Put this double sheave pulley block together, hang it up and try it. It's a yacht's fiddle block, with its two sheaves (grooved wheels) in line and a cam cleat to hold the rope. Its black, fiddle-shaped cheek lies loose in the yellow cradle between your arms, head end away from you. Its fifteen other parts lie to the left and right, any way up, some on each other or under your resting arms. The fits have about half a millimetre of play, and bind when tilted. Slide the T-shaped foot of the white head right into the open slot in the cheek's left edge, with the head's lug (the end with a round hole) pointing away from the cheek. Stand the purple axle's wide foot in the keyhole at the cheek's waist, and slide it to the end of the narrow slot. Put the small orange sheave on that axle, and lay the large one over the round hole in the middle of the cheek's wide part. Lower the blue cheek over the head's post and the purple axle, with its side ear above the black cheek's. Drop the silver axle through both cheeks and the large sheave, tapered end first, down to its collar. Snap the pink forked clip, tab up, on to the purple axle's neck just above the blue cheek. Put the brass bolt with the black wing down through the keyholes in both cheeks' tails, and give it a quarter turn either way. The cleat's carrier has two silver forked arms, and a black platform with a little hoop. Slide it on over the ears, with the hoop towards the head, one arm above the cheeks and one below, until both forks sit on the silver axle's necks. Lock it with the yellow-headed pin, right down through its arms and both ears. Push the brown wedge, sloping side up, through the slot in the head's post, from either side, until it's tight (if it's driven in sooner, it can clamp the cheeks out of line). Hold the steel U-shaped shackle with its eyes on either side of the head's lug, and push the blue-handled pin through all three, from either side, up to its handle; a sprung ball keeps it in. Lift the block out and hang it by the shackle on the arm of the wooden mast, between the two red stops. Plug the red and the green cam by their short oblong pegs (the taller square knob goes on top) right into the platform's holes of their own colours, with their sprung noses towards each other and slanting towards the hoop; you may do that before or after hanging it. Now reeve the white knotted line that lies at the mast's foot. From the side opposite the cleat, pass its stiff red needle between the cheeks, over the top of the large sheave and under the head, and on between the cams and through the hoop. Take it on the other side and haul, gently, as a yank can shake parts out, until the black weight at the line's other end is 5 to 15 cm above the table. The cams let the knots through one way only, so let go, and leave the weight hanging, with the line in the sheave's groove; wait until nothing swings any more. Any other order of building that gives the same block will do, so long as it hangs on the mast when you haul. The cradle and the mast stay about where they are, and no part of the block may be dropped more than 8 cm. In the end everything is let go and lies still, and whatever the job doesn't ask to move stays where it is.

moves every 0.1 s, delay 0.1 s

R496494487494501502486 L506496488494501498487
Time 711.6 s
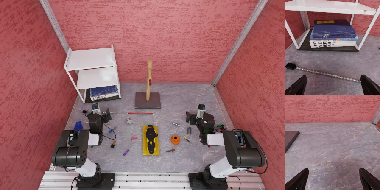C550 R591708379498537593600502501092 L433704381488530595599494515092

R492489473488502504486 L513492476489501496487
R492485470487502505493 L514488472488501495493
R491490464483503505486 L516493467484501494487
R492502460476504505486 L513506464477500494487
R493504462476504504493 L512508466477500495493
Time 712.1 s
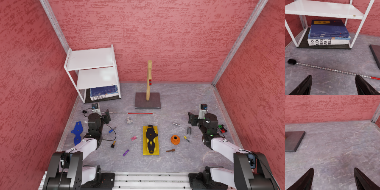C550 R588700371497544590600506501069 L438697373492537592599491512071

R494497460477505504489 L512503464477500496488
R494497456475505503489 L512503462476500496488
R494497457476505502494 L512502462477500497493
R495494455476505500500 L511499461478500498500
R496495452476504499500 L511499458478500499500
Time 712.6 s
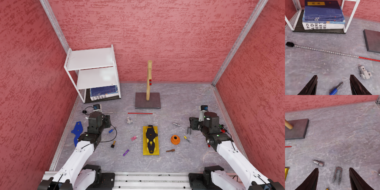C550 R583694356495565576599511497055 L445694361498559580599488511055

R497494452477504498500 L510498459479500499500
R497491451478503497500 L510495459479501500500
R497489450478502496500 L509494458479501501500
R498488451479502495500 L509494459480502502500
R499487451480501493500 L508493458481502503500
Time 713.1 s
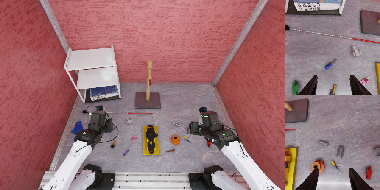C550 R578689341495581558600509497055 L452690348503576565599489507055

R500488453482500492500 L506494460482502504500
R502490457483499492500 L505493463484502505500
R505493465486500492500 L501495470487501505500
R508496476490502494500 L499497474488501505500
R508498485494503495500 L498497478490501505500
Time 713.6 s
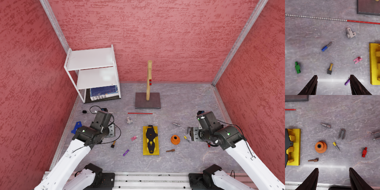C550 R575684329496590544600504501055 L456687337505585552600493502055

R508498492497503496500 L499495481492501505500
R506496496499502497500 L499494483494501505500
R505495498 L498495486495501504500
R504495498 L497495487495500504500
R504496499 L497495488495500504500
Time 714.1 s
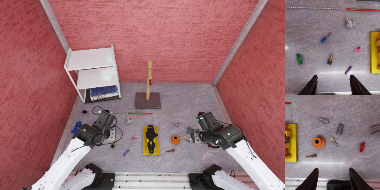C550 R576685326499591540600501499055 L458686331504590544600497498055

R502498499 L499494489495501504500
R501498500 L498494491497500503500
L496495493498499503500
L495496495499499503500
L495496497
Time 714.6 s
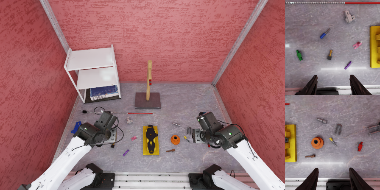C550 R577683326501591541600500498055 L459686328503592540600498496055

L495495498
L495495498
L496496499
L497498499
hold
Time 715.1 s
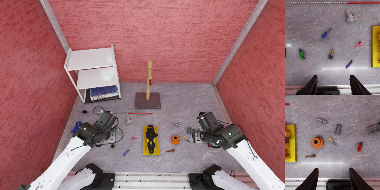C550 R577683326501591541600500498055 L457685328501592540600500497055

hold
hold
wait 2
R486506502499498502500 L504504506498503501500
R472511504498497504500 L507508512497507504500
R461516507497496505500 L510511517496510506500
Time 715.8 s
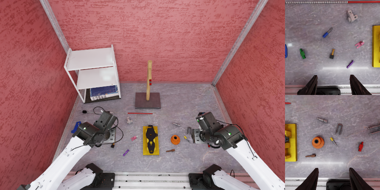C550 R574684326499592540600500502055 L457685328500592539600502496055

R468514508498499505500 L510509516497510504500
R468514509498501506500 L511508517497511504500
R465515508498502507500 L512507517498513503500
R458518508497501508500 L514509520497514504500
R466515506497501507500 L511509516497512503500
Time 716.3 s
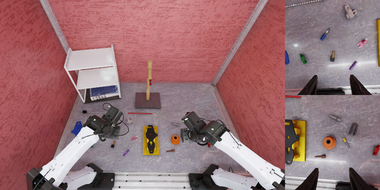C550 R560690329495594535600503505055 L461690334496595532598510483055

R465514507497503508484 L512509516497513503500
R462513507497504508484 L512508517497514502500
R455515508496504508491 L514510519495515503500
R463510508497503507500 L512509516496512502500
R463508509498505508484 L512510515496512502500
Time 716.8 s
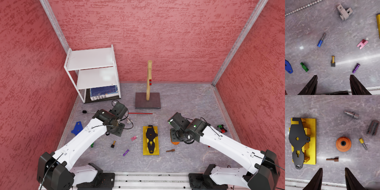C550 R547697331492595529600507503040 L465694340494596527594515468055

R461509509497506508484 L512510515496513502500
R454512508496506508491 L513511518494515503500
R463511507496505506500 L511510515495512502500
R464510506496506506485 L511511515495513502500
R462510507496507506485 L511512515494514502500
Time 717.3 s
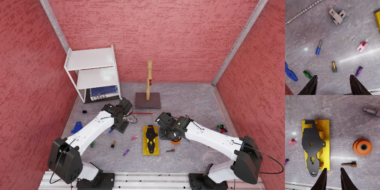C550 R533702334489596526599512498017 L468697345492597522587518455055

R456514507495508506492 L513514518493515502500
R468512504496506505500 L510511513494512501500
R470513504495507505500 L511513514493514502500
R468514505495507505500 L513515518492517503500
R470512505496506504500 L511514516492515502500
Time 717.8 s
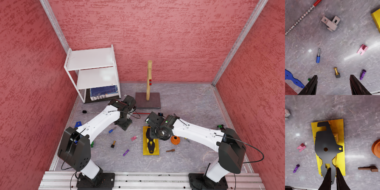C550 R520706337487596523598516490008 L473701353490598518578519440055

R479520501496504503500 L511519515490517503500
R489525499497503502500 L512519516488519503500
R493520500498502502500 L516521522487522503478
R497517498 L516524522485523504478
R500512496 L513524517485523504488
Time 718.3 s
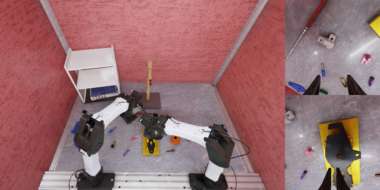C550 R514711339485596523597518486008 L479706362488599512564517425040

R502510495 L510520513485521503500
R503510495 L507517507486518502500
R503510495497500499500 L502513500488513501500
R503509495 L500512497489510501500
R502506497 L500512497489509501500
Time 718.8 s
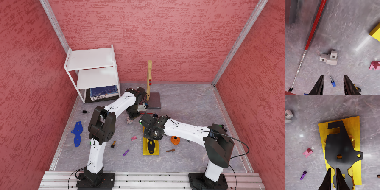C550 R514713338485596522597519486008 L484712370486599505546511412034

R501504498 L502513499490508501500
L501514498490507501500
L500513496490507501500
L500512497490507500500
L501512497490507500500
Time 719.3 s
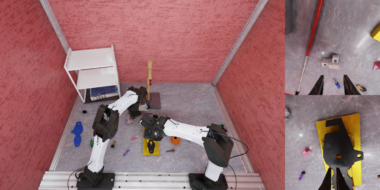C550 R514714338485597521597518485008 L486714373484599502537508408034

L500511496491505500500
L498510493491503500500
L497509491492502500500
L497508491493501500500
L497509491493501499500
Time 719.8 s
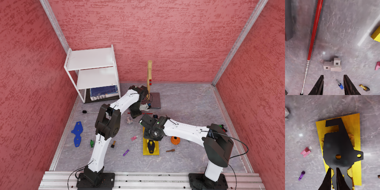C550 R514714338485597521597518485008 L487714374483599500533506406034

L497509492493501499500
L497508493494500500500
L498506494495500500500
L499503496
hold
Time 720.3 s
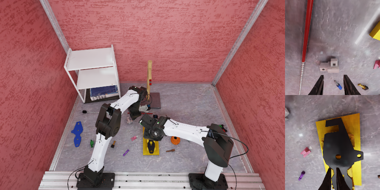C550 R514714338485597521597518485008 L486717372484598494532500405034

hold
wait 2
L497507500
L495514499
L495515499
L497514500
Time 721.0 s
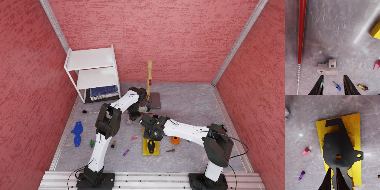C550 R514714338485597521597518485008 L484720371483598491533497406034

L500511504504500499500
L500509503504500499500
L500507504504500499500
L500506504504500499500
L500505504503500499500
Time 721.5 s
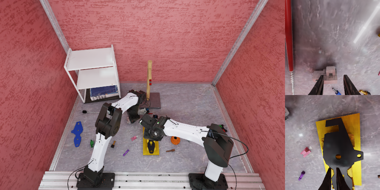C550 R514714338485597521597518485008 L484725370483598492533498406034

L499505504503500499500
L499506504503500499500
L499508502
L499506502
L500503502
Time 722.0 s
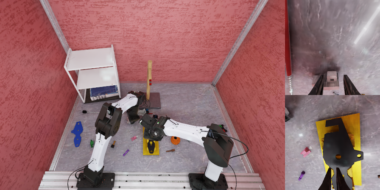C550 R514714338485597521597518485008 L483727371484598492533498406034

L500501503
hold
hold
L500500501502500500475
L500499501502500500475
